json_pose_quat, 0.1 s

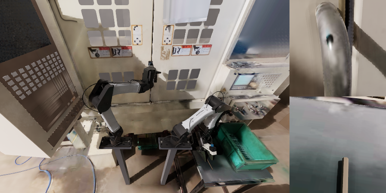R -44 -446 12, -85 -17 -50, -19 98 0, 51. L 379 -34 465, 99 -6 -11, -6 -100 0, 12. Camera -408 -1 869, 78 1 -62, 1 -100 0
{"right": {"position": [-0.044, -0.446, 0.012], "rotation": [0.495, 0.082, -0.863, 0.049], "gripper": 0.051}, "left": {"position": [0.379, -0.034, 0.465], "rotation": [0.021, 0.744, -0.025, 0.668], "gripper": 0.012}}

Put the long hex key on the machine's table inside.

{"right": {"position": [-0.042, -0.447, 0.011], "rotation": [0.492, 0.082, -0.865, 0.049], "gripper": 0.048}, "left": {"position": [0.386, -0.035, 0.471], "rotation": [0.020, 0.740, -0.025, 0.671], "gripper": 0.000}}
